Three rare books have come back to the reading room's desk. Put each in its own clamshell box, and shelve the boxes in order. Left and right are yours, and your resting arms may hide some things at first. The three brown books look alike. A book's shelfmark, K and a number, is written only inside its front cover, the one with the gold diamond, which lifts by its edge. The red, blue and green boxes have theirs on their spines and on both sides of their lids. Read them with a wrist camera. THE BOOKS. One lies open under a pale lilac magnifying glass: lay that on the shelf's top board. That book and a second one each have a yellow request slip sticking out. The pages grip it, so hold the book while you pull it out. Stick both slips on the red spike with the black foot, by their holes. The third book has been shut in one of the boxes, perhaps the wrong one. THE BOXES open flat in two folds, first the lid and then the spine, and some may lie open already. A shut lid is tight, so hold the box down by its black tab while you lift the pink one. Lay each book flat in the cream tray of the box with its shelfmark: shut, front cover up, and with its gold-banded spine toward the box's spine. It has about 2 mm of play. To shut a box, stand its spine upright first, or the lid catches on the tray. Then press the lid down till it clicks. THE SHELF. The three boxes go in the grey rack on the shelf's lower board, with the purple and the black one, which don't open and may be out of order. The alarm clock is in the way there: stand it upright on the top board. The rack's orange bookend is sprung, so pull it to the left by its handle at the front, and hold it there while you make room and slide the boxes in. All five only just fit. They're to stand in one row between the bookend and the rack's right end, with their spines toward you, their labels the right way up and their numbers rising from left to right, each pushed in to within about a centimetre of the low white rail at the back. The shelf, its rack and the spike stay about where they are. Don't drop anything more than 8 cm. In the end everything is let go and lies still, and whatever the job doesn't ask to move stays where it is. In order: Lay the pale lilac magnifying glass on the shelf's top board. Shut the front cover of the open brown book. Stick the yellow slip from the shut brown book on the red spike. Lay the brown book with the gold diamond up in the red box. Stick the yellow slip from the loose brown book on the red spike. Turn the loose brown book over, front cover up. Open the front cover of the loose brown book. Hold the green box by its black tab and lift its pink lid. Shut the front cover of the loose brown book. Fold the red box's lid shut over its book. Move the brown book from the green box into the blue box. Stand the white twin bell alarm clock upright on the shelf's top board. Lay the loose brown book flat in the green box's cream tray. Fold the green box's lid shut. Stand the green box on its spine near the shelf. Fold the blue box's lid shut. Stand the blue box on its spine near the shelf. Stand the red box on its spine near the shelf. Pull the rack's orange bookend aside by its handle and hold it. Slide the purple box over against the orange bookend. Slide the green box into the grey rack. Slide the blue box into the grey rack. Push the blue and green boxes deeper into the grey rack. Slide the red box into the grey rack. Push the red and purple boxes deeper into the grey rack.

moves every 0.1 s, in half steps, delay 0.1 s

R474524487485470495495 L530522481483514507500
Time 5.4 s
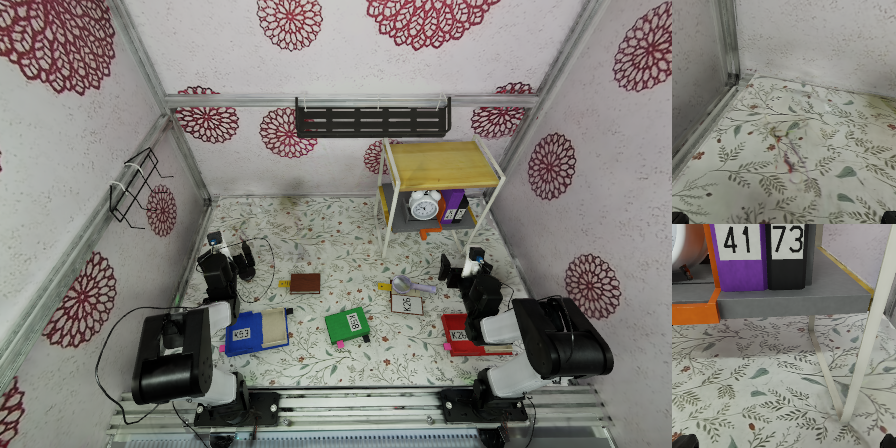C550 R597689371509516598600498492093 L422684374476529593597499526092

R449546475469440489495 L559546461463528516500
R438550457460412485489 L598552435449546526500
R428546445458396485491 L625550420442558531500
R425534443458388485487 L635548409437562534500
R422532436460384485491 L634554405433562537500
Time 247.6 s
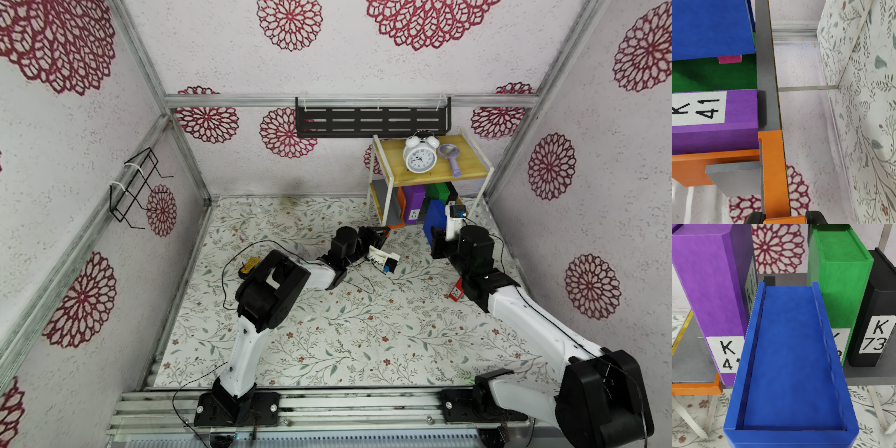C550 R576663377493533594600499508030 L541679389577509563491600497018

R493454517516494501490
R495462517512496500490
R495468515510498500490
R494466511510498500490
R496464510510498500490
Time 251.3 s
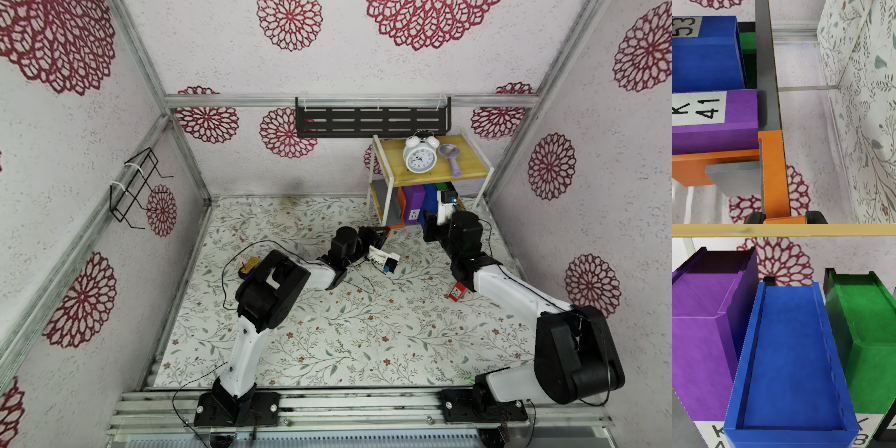C550 R572661392490526596599499511030 L541679389577509563491600497018

R501498516
R503502517
R505504517
R504504515
R502508511
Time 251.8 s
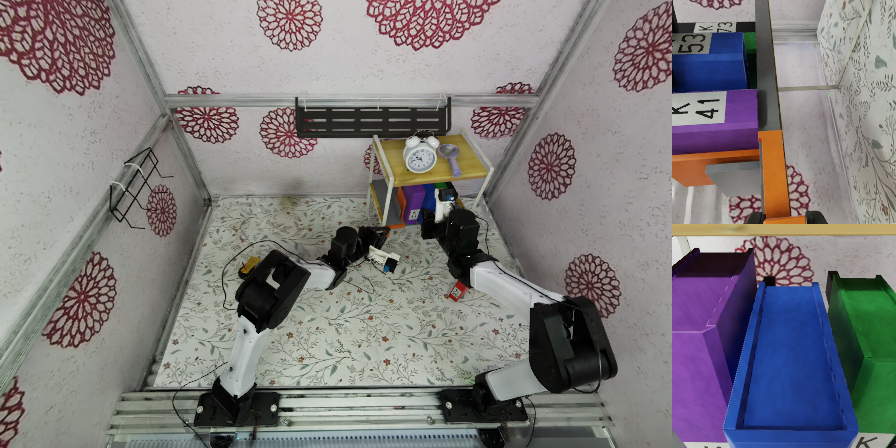C550 R572662394490525596599498510030 L541679389577509563491600497018

R505510509
R505510507
R505510505
R506508503
R506506501
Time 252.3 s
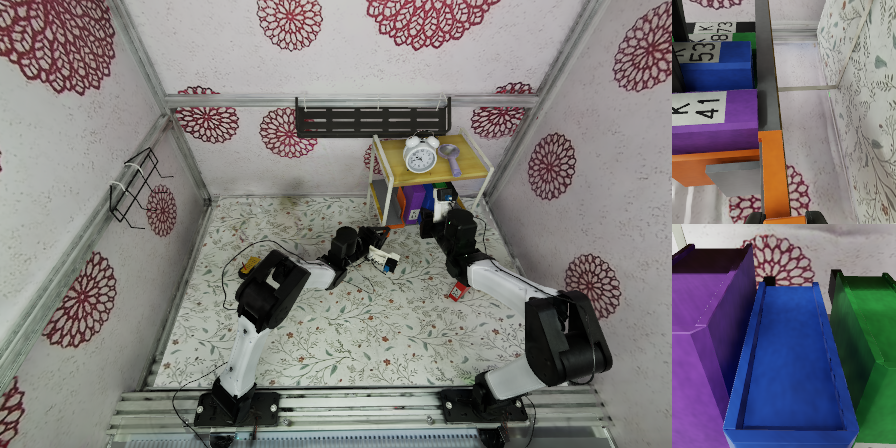C550 R572663396490524597599498510030 L541679389577509563491600497018

R506508499
R506510499
R506510499
R504510499
R504510499
R502510498
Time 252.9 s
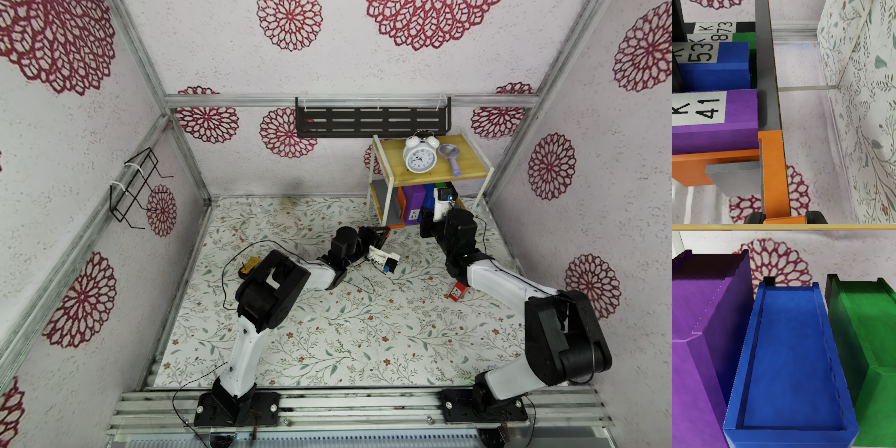C550 R572663396492523597600498509030 L541679389577509563491600497018

R502510498
R500510498
R500508498
R500508498
R500504498
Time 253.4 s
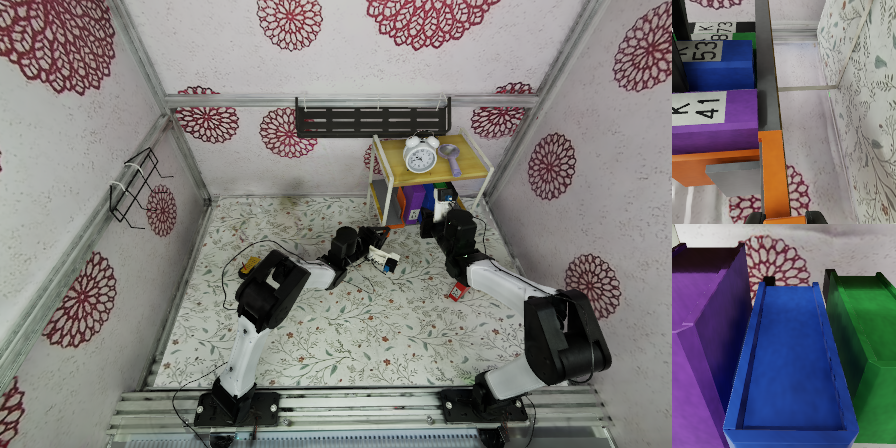C550 R572664396492524597600498509030 L541679389577509563491600497018

hold
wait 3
R500504500
R500508500
R500508500
R500508500
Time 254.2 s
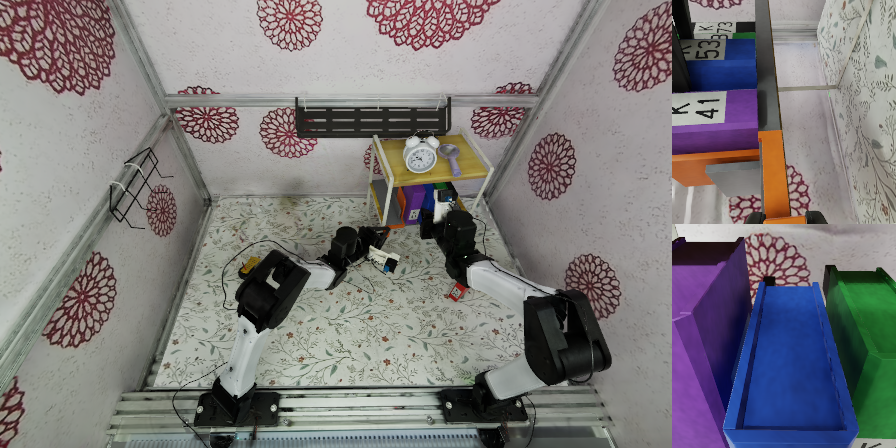C550 R572664396492524597600498509030 L541679389577509563491600497018

R500508500498500500514
R500508500498500500513
R503512480496500499509
R505522458492500499500
R507528436490500498500
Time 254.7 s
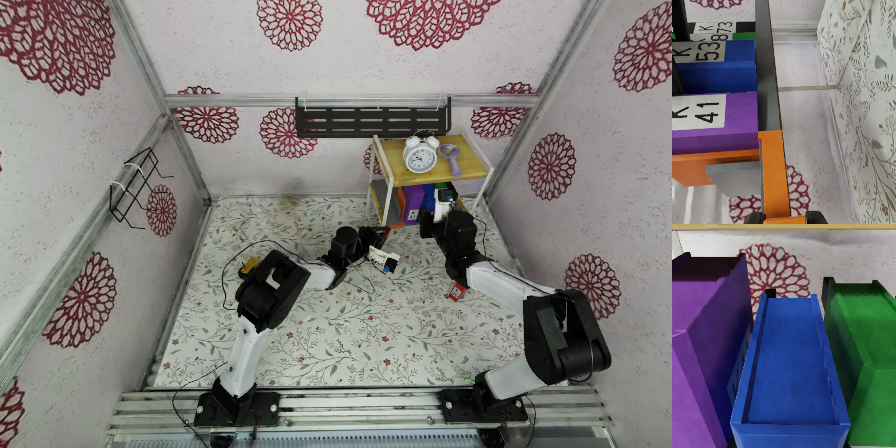C550 R573665395492522597600498509042 L541679389577509563491600497018

R506516428492498499500
R513514437490498498500
R517526448486498498500
R526540466480498499500
R530550477476498498500
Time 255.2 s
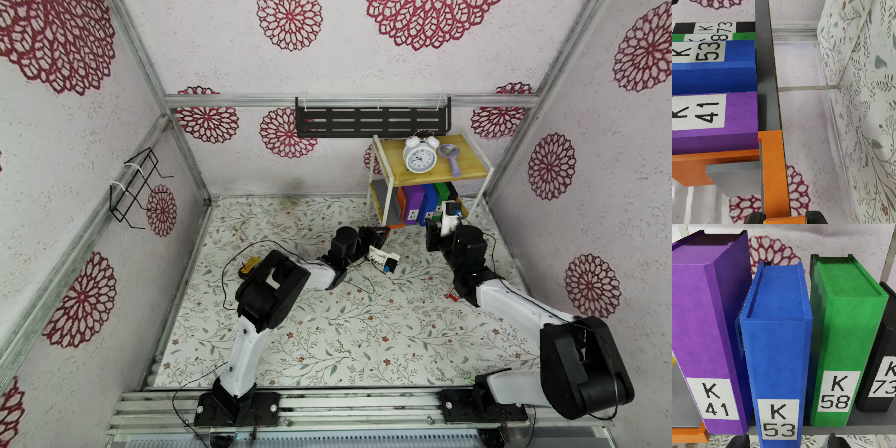C550 R575664385492522597600498508042 L541679389577509563491600497018

R525538486482500499486
R510526488486498500486
R495520507490496498492
R491518527492496499500
R488518547492496499500
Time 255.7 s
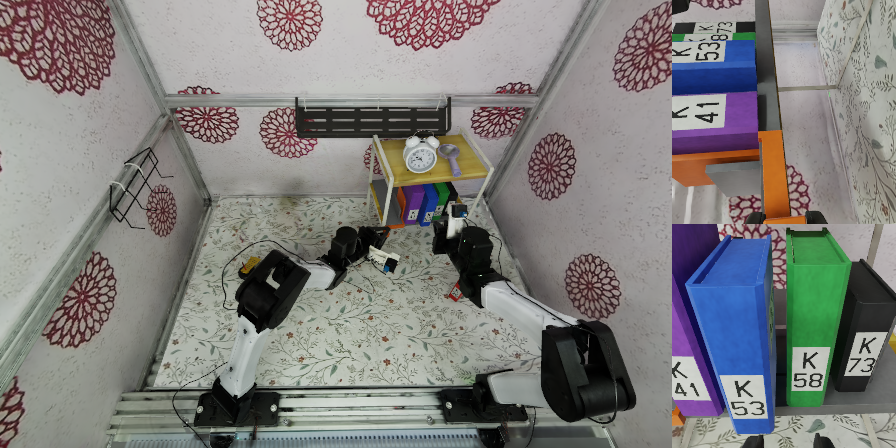C550 R580667385494526596600498506028 L541679389577509563491600497018

R488512559494496501500
R490500559
R491496555
R492502545
R492510535496498499500
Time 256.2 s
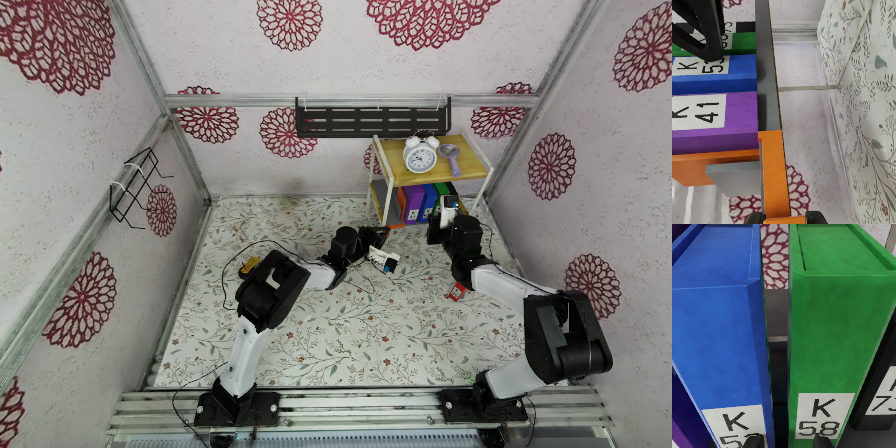C550 R578670397494528596600498507028 L541679389577509563491600497018

R495510519
R496508511
R495506505
R495504505
R495504505
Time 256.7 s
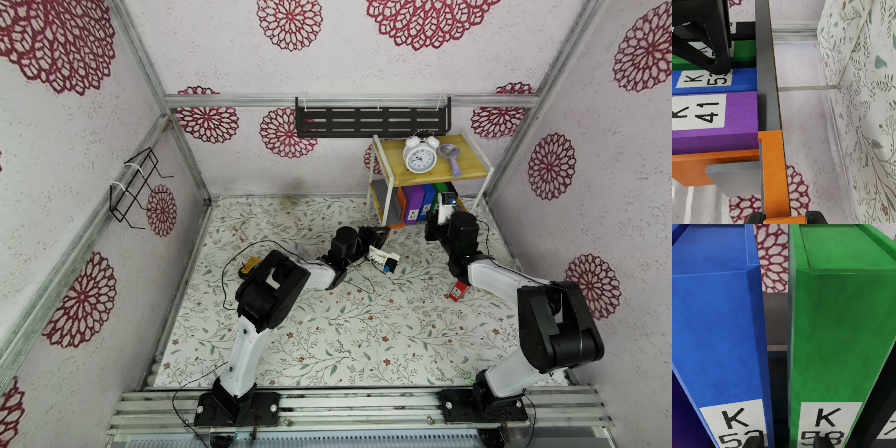C550 R578671398494528596600498507028 L541679389577509563491600497018

R495504505496496501500
R495504503
R496506501
R498506500
R498506498
